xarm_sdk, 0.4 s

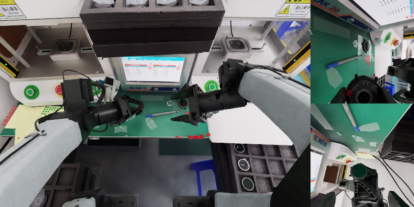R 278 -57 141, 10 82 -57, -99 0 -17, 69. L 292 66 118, 47 -73 -50, -1 -57 82, 45. Camera 55 4 548, 51 0 -86, 1 -100 0
right.set_servo_cartesian([277.8, -56.7, 140.8, -163.3, 53.8, -76.7])
right.set_gripper_position(641)
left.set_servo_cartesian([292.1, 65.6, 117.6, 121.3, -15.6, 23.4])
left.set_gripper_position(419)

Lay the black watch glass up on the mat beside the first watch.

right.set_servo_cartesian([280.3, -46.7, 153.2, -168.3, 61.1, -82.9])
right.set_gripper_position(648)
left.set_servo_cartesian([285.6, 30.9, 132.9, 110.3, -8.0, 25.3])
left.set_gripper_position(354)
